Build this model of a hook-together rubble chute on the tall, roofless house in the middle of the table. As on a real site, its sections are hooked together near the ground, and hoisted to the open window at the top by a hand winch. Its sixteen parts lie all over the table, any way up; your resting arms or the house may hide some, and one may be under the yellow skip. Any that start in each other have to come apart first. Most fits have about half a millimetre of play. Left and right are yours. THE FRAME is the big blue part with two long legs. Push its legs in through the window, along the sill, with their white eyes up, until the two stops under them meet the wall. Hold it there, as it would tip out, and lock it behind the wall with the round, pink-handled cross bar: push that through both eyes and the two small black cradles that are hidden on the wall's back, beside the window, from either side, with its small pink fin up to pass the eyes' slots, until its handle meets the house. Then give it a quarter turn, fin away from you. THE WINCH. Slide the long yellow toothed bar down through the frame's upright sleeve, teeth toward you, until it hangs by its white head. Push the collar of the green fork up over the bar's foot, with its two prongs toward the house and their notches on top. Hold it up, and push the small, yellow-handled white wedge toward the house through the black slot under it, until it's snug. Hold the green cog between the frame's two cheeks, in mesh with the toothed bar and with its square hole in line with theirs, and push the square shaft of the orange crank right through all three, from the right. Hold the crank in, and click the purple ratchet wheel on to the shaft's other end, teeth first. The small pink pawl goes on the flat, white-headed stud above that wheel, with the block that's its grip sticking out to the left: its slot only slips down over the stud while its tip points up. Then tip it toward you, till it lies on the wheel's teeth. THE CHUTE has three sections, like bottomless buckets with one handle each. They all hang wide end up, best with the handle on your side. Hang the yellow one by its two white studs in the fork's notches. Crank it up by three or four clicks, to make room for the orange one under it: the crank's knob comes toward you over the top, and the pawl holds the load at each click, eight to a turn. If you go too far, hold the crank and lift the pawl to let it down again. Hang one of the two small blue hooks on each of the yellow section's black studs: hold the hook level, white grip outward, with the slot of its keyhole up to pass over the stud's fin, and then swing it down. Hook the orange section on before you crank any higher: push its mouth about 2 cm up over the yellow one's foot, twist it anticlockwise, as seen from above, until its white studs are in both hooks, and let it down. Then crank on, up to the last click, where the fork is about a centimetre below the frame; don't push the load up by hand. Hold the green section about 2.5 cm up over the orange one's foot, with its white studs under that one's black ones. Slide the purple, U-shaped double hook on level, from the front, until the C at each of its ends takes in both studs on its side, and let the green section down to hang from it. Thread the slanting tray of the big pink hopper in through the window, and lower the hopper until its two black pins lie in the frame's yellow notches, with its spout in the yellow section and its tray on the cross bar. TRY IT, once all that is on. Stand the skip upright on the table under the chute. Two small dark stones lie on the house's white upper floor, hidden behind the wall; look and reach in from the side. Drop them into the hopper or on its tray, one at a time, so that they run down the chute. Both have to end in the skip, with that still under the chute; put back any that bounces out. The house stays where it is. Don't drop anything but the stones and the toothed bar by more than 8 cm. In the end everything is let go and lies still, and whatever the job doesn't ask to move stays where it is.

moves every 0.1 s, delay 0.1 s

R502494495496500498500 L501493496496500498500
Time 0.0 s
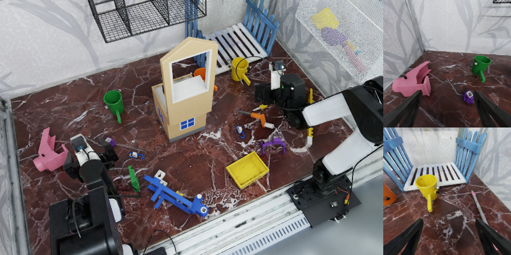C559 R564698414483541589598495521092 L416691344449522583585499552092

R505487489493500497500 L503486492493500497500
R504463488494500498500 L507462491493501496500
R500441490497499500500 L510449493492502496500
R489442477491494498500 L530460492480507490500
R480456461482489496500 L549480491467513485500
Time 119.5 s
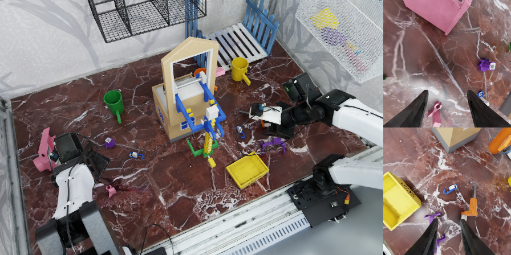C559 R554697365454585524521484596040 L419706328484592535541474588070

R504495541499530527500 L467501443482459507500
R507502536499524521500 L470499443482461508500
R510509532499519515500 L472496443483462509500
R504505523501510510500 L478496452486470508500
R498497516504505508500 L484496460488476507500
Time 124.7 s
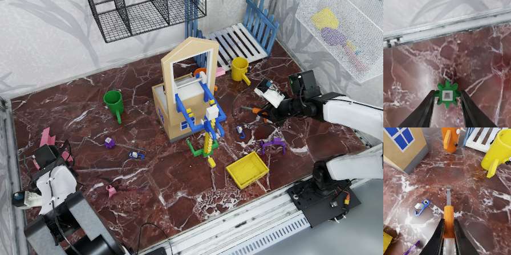C559 R555702383447575539559499581017 L400708303461592492478499598046

R498496500 L499496503
R498498499
R498499499
R498499499
hold
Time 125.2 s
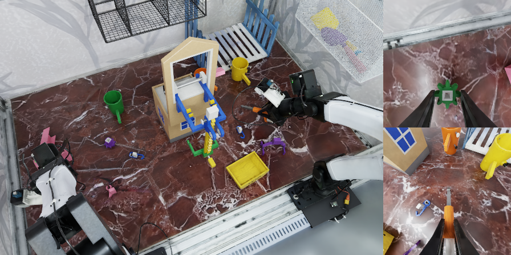C559 R555701383447574540559499581017 L399706304460591493479498598046

hold
hold
hold
hold
R494491497508491501490 L505492516507503501490
R487481493515483502490 L509483531514505503490
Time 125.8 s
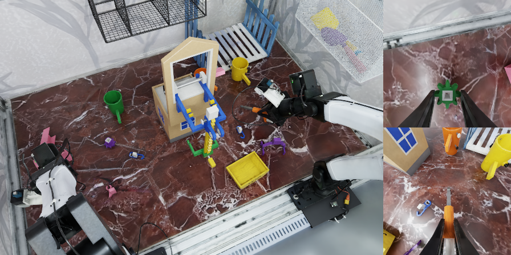C559 R554701383446574539558500581017 L400707304460592494479498598046

R482472487524476503490 L517469548522509506490
R480469482528472503490 L520458558527511508490
R482472478531471503490 L523452561530511508490
R483474478531471503490 L524449561531511507490
R483475477532471503490 L527448557531511506490
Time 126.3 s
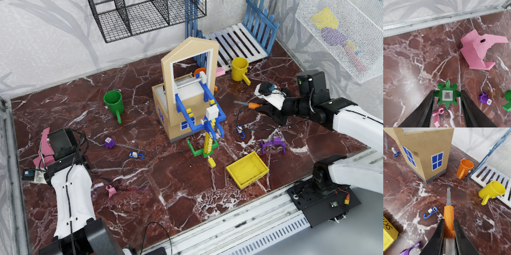C559 R548687378430558542534475591017 L409694322455586523498473596046

R483473476533471503490 L530445555532511505490
R484473474534472503490 L534442551532512504490
R485474473535473503490 L536439548533512502490
R487475472535474503490 L538436543534512501490
R488476471535475503490 L540434539534513500490
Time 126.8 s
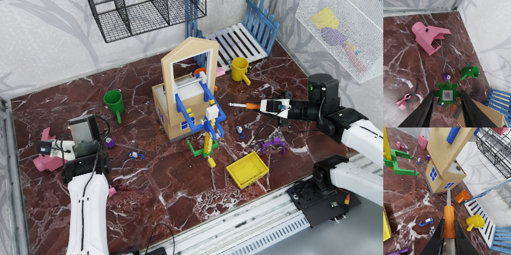C559 R543674368414537535507440580017 L424675339459570559518443580046

R490477470536475503490 L544431534534513498490
R491478469536476503490 L546430530534514497490
R492480469536477504490 L549429523533514495490
R493482468536478504490 L550427518533515495490
R494482468536479505490 L552427511533516493490
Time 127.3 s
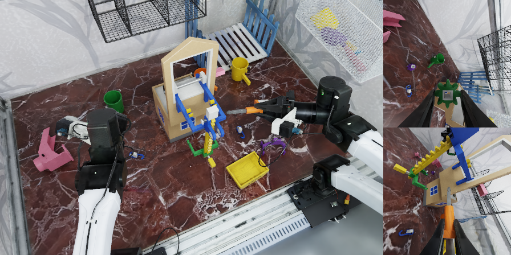C559 R539662357404518520493411544017 L443655348476545586531420551046

R495481469536479505490 L553427506533516492490
R497474474531484507490 L555430498532517491490
R498464478527489508490 L555434492530517490490
R491466480518493508490 L556442484527518489490
R484471481511494506490 L556450479525519488490
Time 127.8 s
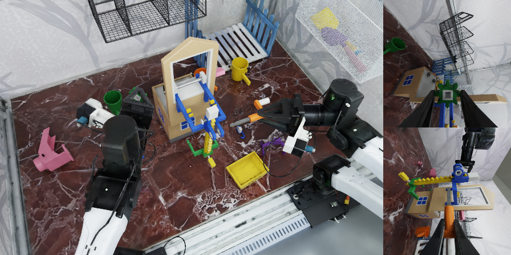C559 R538653346400506503494401509017 L463635348498518598534407517046

R487486491505498503490 L557461473521520488490
R493495505501504502490 L556469469519520488490
R497500514500508501490 L554478464516520488490
R498501514499507500490 L553484460514519489490
R498502513499507500490 L548500459508519490490
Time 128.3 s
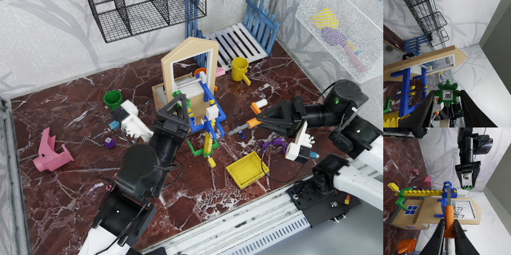C559 R535645338400500492500400497017 L489622336530494595524404487046

R499502513499506500490 L545513460504518492490
R499502510499505500490 L538533465497517493490
R499502507499503500490 L537545468491518494490
R499502504 L529547478485517489490
R500503502 L524545484480517484490
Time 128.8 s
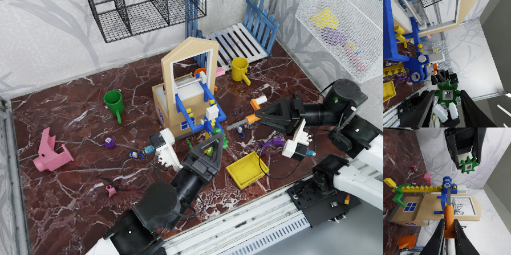C559 R534645340400500497500400497017 L511634317559494581514402483046

R500503500 L511531501484511485490
R500503499 L501517513490505487490
R500503499 L498502514496502490490
R500502499 L501495506499503491490
R500502499 L504493498501504493490
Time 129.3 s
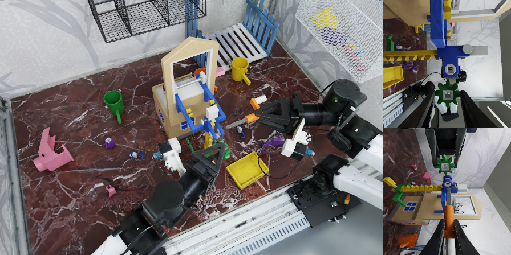C559 R534645341400500498500400498017 L513647320564503577505400500046

L502494499502502494490
L501494500502501495490
L500494501502501495490
L500495501501501495490
L500496501501500496490
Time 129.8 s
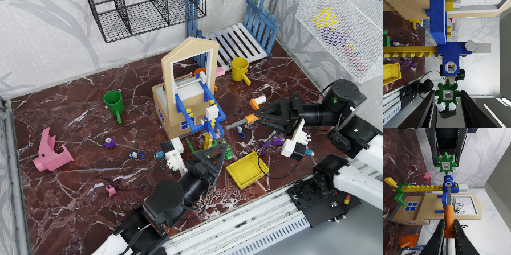C559 R534646341400500498500400498017 L514647319566502575502400500046

L501497500
L500498500
hold
hold
hold
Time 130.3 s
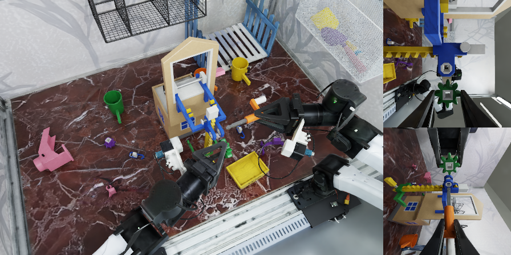C559 R534646341400500498500400498017 L514645319566498575498400499046

hold
L499502503499501501490
L498503506499502501490
L499502505
L500501502
L503499499
L502498499
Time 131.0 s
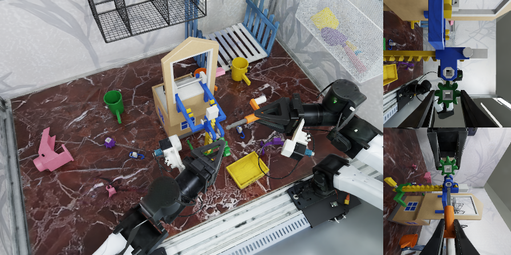C559 R534646341400500498500400498017 L513646321567499575499400500046

L501498500
L500497500
L500497500
L500498501
L500498500
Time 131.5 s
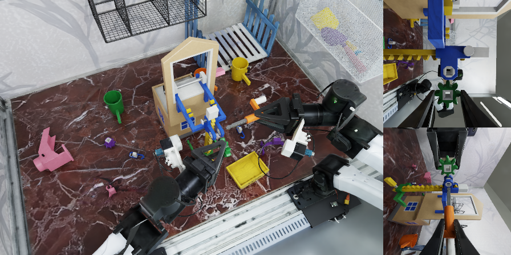C559 R534646341400500498500400498017 L513646320568499574499400500046

L500497500
L500497500
L500498501
L500497500
L499497500
L500497501500500499490
L501497501
L500497502
L500497502
L499497502
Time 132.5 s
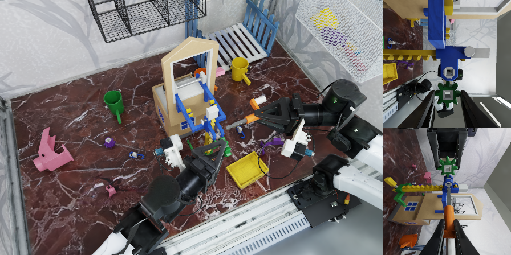C559 R534646341400500498500400498017 L513646321568500574499400500046

L500497502
L500496502
L500496502
L499496502
L499496502
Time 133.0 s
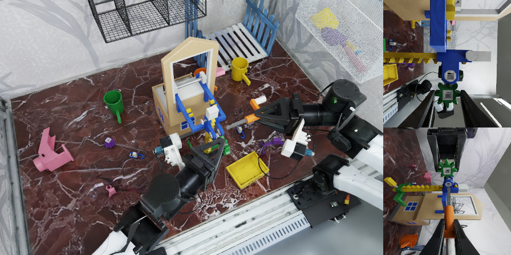C559 R534646341400500498500400498017 L513647322567500574499400501046

L498497504
L497498506
L497497505
L497497504
L497498503
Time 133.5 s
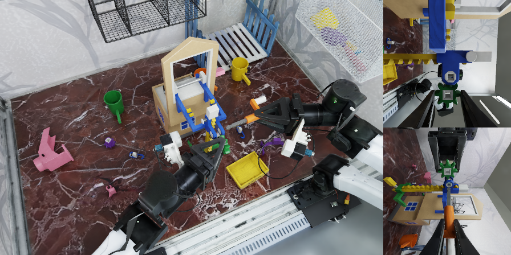C559 R534646341400500498500400498017 L513646322570499572499400500046

L497498503
L497498504
L497498503
L497498503
L497498503
L497498503
L497498503
L497498503
L498498503
L498498503
L497499504499497500490
L496499504499496500490
L496499504499496500490
L496500505498496501490
L498500503
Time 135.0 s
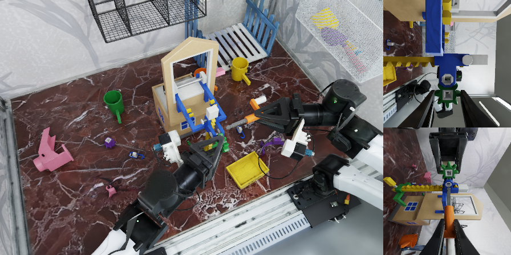C559 R534646341400500498500400498017 L512645324567499574498400500046

L502503497
L504506494497503502490
L505506494497503502490
L505505493497504502490
L505503493498504502490
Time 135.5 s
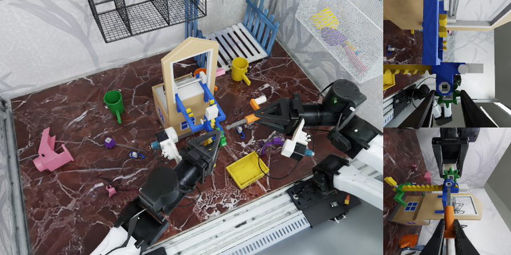C559 R534646341400500498500400498017 L511644326564499577498400500046

L506504493498504501490
L506504493498504501490
L506504492498505501490
L506504492499505501490
L506504492499505501490
L506504492499505502490
L506504493499504502490
L506504493499504501490
L504504494499503501490
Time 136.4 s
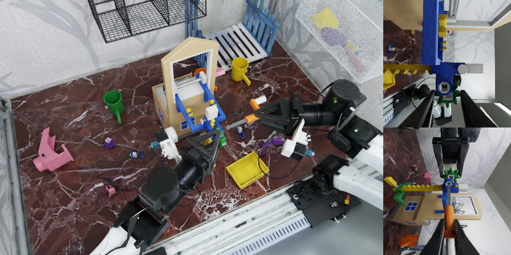C559 R534646341400500498500400498017 L511644326564500577498400501046

L503504496499503501490
L502504497
L502504499
L501504500
L501503500
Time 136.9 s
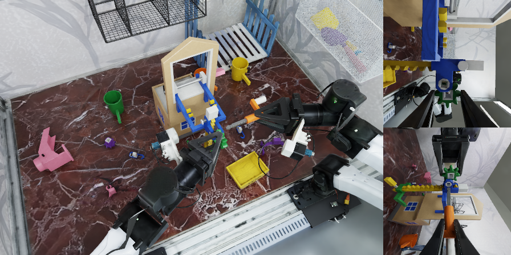C559 R534646341400500498500400498017 L511644325565500576498400502046

L501503500
L500503500
L500503500
L500503500
L500503500
L500503501
L500503501
L500503500
L500503500
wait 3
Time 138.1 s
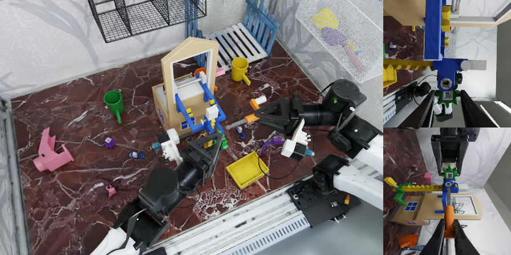C559 R534646341400500498500400498017 L511645325566501575499400502046

hold
L501499499502502500490
L502499497504504500490
L501499499504504499490
L500498502503503499490
L498496506502502499490
L497494508
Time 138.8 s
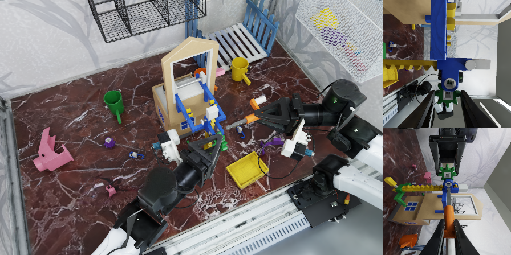C559 R534646341400500498500400498017 L511646325568500573499400501046

L496493509
L497491508503501499490
L497490508503500499490
L497490507503500499490
L496490508
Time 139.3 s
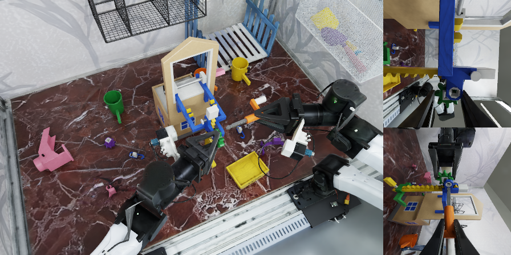C559 R534646341400500498500400498017 L510648328568502573500400503046

L496489507503498499490
L497488506503498499490
L497487505503498499490
L497487505503498499490
L496487505503497499490
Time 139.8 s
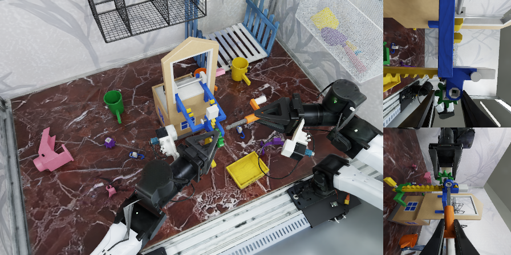C559 R534646341400500498500400498017 L510648328569502572500400502046

L496487506503497499490
L497487505503498499490
L497488505503498499490
L497489504503498498490
L497489504504497498490
L496489504504497498490
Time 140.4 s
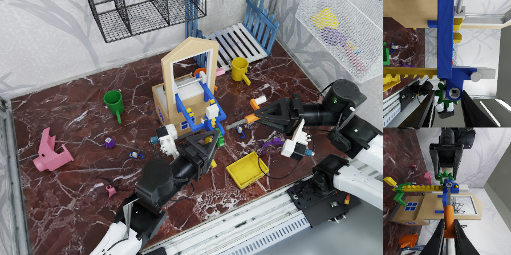C559 R534646341400500498500400498017 L510648328570502572500400503046

L496489504504497498490
L496489504504497498490
L497489504503497498490
L496489504503497498490
L496489504504497498490
L496489504503497498490
L497490502503496499490
L498492499503496499490
L499492497502496499490
L500495496502496499490
L502495494502498499490
L504497491
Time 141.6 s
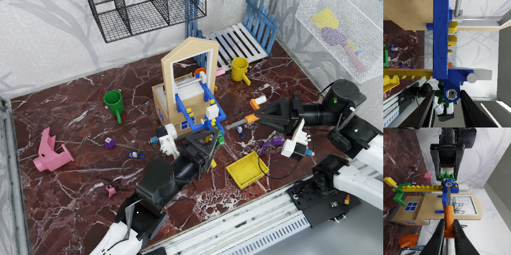C559 R534646341400500498500400498017 L510647328568502574500400502046

L505497489
L505498489
L504500491
L503503493
L503504494
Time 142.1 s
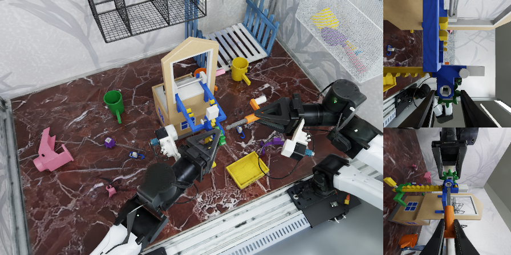C559 R534646341400500498500400498017 L510645327566499575499400500046

L503504494
L503505494
L502506496
L501507498
L501508499
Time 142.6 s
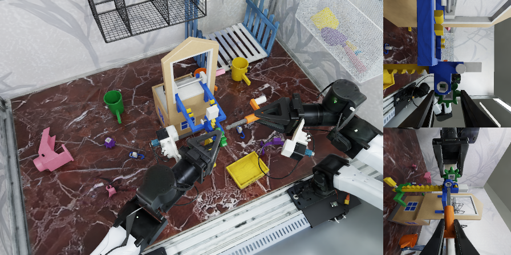C559 R534646341400500498500400498017 L511644326567498574498400499046

L501508499
L501506499
L500505500
L500504500
L500504500
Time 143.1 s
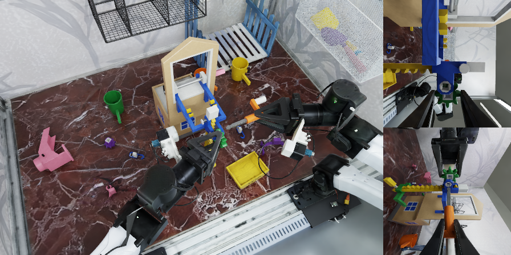C559 R534646341400500498500400498017 L511645326567499574499400500046

L500503500
hold
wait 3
L499497502501501499490
L499496504502502499490
L498496505502502499490
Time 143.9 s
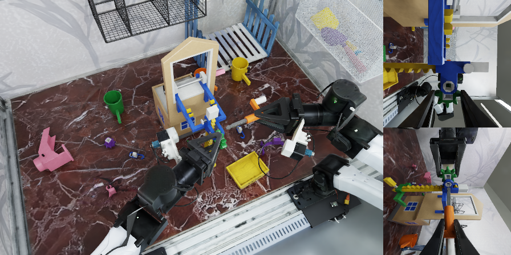C559 R534646341400500498500400498017 L511646326567500574500400501046

L498496506
L498495506502502499490
L498494506
L497494507
L497493507502500499490
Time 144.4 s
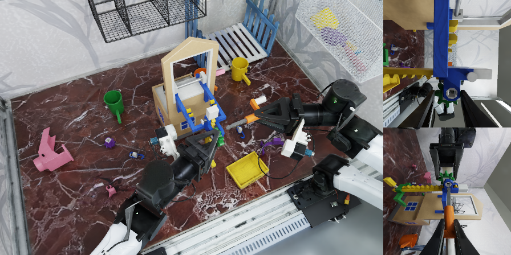C559 R534646341400500498500400498017 L510647328568501573500400502046

L497493506
L498493505
L497493505
L497493505502498499490
L497493505502498499490
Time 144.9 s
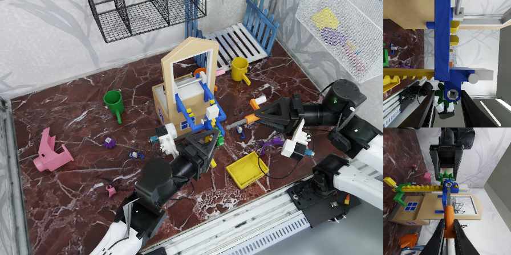C559 R534646341400500498500400498017 L510648328570501572500400502046

L497493505502498499490
L497493505502498499490
L497493505502498499490
L497492505502497499490
L497492504502497499490
L497491504502497499490
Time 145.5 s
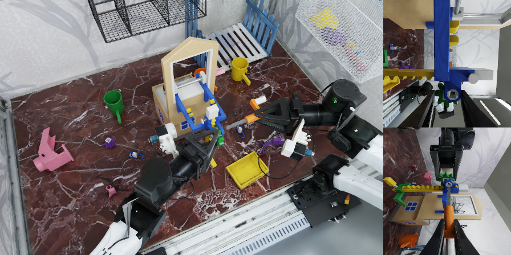C559 R534646341400500498500400498017 L510647328570501572500400501046

L497492504502497499490
L497492503502498499490
L497492503502498499490
L498493501502497499490
L499495499501496499490
L500495497501496499490
L501497496501497500490
L502496493
L503496491501500499490
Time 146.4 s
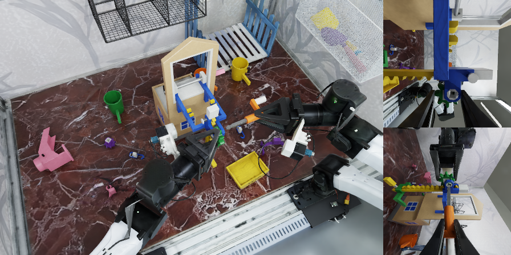C559 R534646341400500498500400498017 L510647328568501573500400501046

L504497490
L506500490
L506500490500503500490
L505500490500504500490
L505500490500504500490
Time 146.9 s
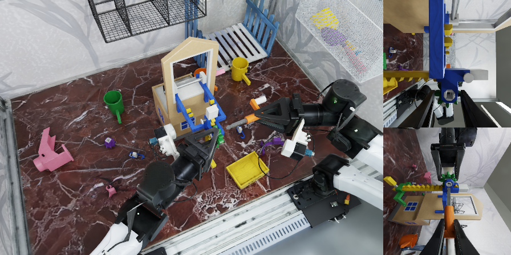C559 R534646341400500498500400498017 L510646329565499576499400500046

L505500490500504500490
L505500490500504500490
L505500490500505500490
L505500491500505500490
L505500491500505500490
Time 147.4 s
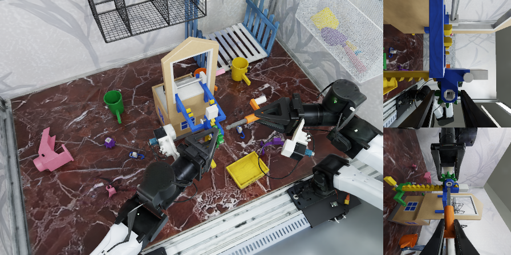C559 R534646341400500498500400498017 L509646328565499576499400500046

L505501492500504500490
L504505496498503501490
L502509500497501502490
L501509501497501502490
L501509501497500502490
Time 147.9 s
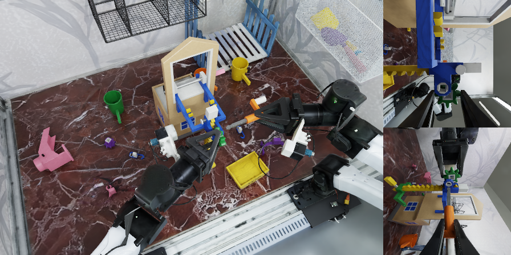C559 R534646341400500498500400498017 L510644326567497574498400498046

L501508501
L501507501
L500505502
L500502501
hold
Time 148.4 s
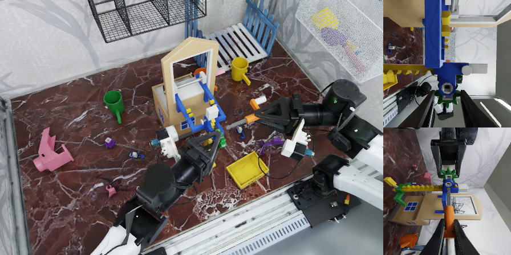C559 R534646341400500498500400498017 L511646326568500573499400500046

hold
L499500502
L498500504
L497499505
L497497505
L497495505
L498493504502501498490
L498492505
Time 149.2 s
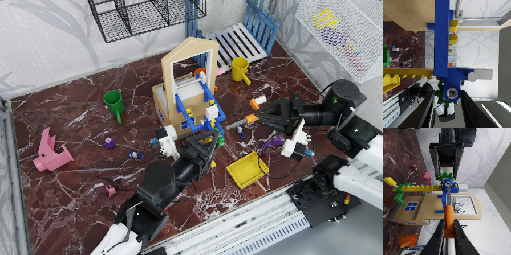C559 R534646341400500498500400498017 L510648328567502574501400502046

L497492506502500498490
L496492506502499498490
L497490504503499498490
L497489504503498498490
L497489504503498498490
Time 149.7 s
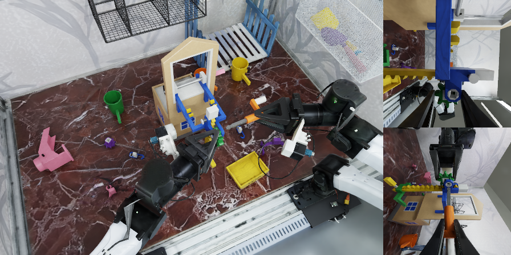C559 R534646341400500498500400498017 L510648328568502573501400502046

L496489504503498498490
L496489504503498498490
L497489504503498498490
L497490504503498498490
L497490503503498498490
L497490503503498498490
L497491503503498498490
